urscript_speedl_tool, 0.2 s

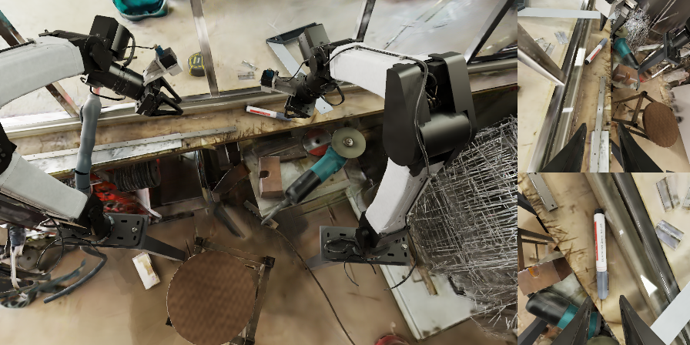R 89 652 447, -33 93 14, 29 -4 96, 39. L -198 580 407, 71 70 0, 24 -24 -94, 43. Camera 823, 0 93 37, 100 0 0

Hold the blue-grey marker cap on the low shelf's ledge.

speedl(in_tool([-0.001, -0.001, -0.003, 0.01, 0.01, 0.02]), a=5) # right
rq_move(153) # right
speedl(in_tool([0.000, 0.000, -0.003, -0.01, 0.02, 0.03]), a=5) # left
rq_move(141) # left
